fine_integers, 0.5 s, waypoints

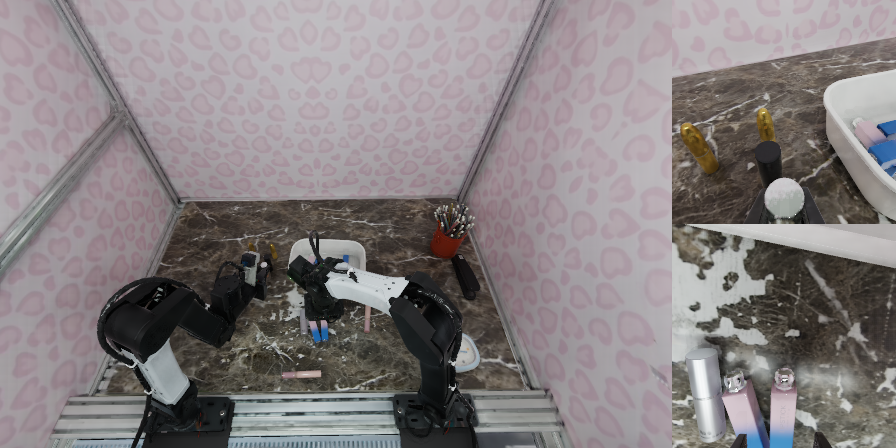R 231 -28 59, 5 5 -100, 10 -99 -4, 40. L 376 159 80, 90 -33 -27, -34 -94 -1, 20. Camera -115 -56 885, 64 -1 -77, -1 -100 1
23117,-2824,5911,-30938,-1481,-869,4014,37551,15949,8016,23211,-4174,17551,1954

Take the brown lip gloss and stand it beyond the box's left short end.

23242,-3225,6308,-31315,-1217,-2082,4134,37395,15956,7122,23142,-4212,17449,0
